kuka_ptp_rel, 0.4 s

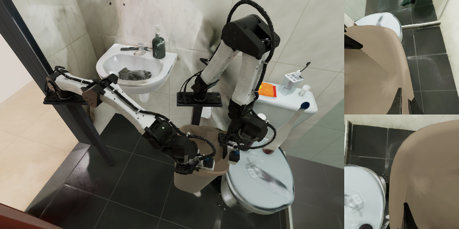R joints -142 110 27 8 24 45, -246 -413 -82, -43 18 -89, 21 97 9, 5. L joints -120 169 142 -23 -12 -5, -312 -290 -64, -14 -64 -76, -94 32 -10, 8. Camera -578 -194 600, 63 1 -77, 2 -100 0

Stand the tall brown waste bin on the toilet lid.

R: PTP_REL {A1 -0.50, A2 -0.29, A3 -0.20, A4 -0.22, A5 0.60, A6 -0.78}
R: GRIP(0.0)
L: PTP_REL {A1 0.00, A2 -0.40, A3 -0.78, A4 0.44, A5 0.19, A6 0.10}
L: GRIP(46.4)
